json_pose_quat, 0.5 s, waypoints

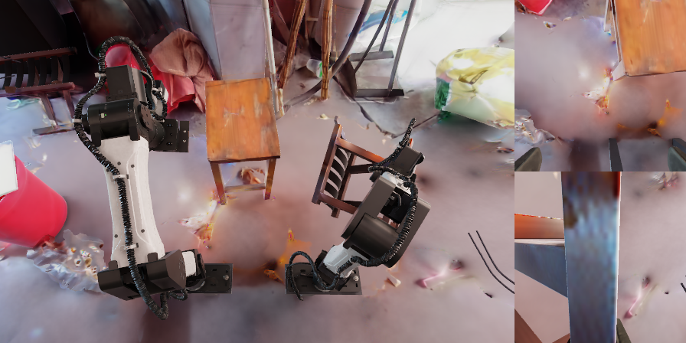R 283 -436 -10, 34 -55 -76, -43 -81 39, 19. L 271 221 243, 45 1 -89, -2 -100 -1, 94. Camera -108 -1 821, 45 1 -89, 1 -100 0
{"right": {"position": [0.283, -0.436, -0.010], "rotation": [0.255, 0.923, -0.170, 0.233], "gripper": 0.019}, "left": {"position": [0.271, 0.221, 0.243], "rotation": [0.005, -0.973, 0.009, -0.230], "gripper": 0.094}}

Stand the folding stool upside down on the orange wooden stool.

{"right": {"position": [0.314, -0.430, 0.032], "rotation": [0.287, 0.910, -0.123, 0.272], "gripper": 0.000}, "left": {"position": [0.268, 0.223, 0.246]}}
